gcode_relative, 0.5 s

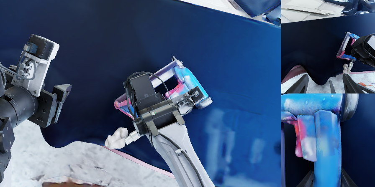R 349 113 120, 44 -1 -90, -47 -85 -22, 41. L 220 298 391, 74 0 -67, 1 -100 1, 59. Camera 39 19 1054, 33 17 -93, 46 -89 0

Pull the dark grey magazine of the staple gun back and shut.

T1 G91 G1 X-1.0 Y-4.1 Z-1.9 A-1.1 B0.1 C-0.1 S0.0
T2 G91 G1 X0.2 Y-1.0 Z0.4 A0.0 B-0.1 C-0.2 S60.0
